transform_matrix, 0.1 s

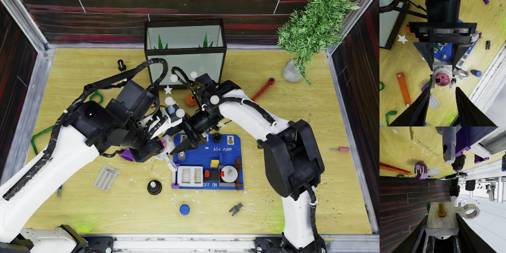R 274 43 146, -47 80 -37, -86 -50 0, 48. L 253 78 207, 18 -33 -93, -86 -51 1, 45. Camera 4 -5 857, 42 -1 -91, 0 -100 1
right matrix: 0.185 -0.864 -0.468 0.274 -0.326 -0.503 0.800 0.043 -0.927 0.005 -0.374 0.146; gripper: 0.048
left matrix: 0.475 -0.861 0.181 0.253 -0.794 -0.508 -0.333 0.078 0.379 0.015 -0.925 0.207; gripper: 0.045

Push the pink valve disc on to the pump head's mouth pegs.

right matrix: 0.185 -0.864 -0.468 0.274 -0.326 -0.503 0.800 0.043 -0.927 0.005 -0.375 0.146; gripper: 0.036
left matrix: 0.476 -0.861 0.182 0.252 -0.795 -0.509 -0.330 0.083 0.376 0.012 -0.926 0.214; gripper: 0.044
